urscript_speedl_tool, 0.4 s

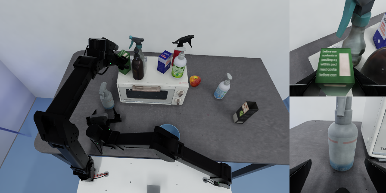R -207 780 438, -10 19 98, 99 0 11, 92. L -99 557 601, 51 52 69, 80 1 -60, 36. Camera 845, 0 83 56, 100 -1 0

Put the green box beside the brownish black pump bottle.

speedl(in_tool([0.000, 0.000, 0.000, 0.00, 0.00, 0.00]), a=5) # right
rq_move(0) # right
speedl(in_tool([0.002, 0.001, -0.001, -0.01, 0.00, -0.01]), a=5) # left
rq_move(96) # left
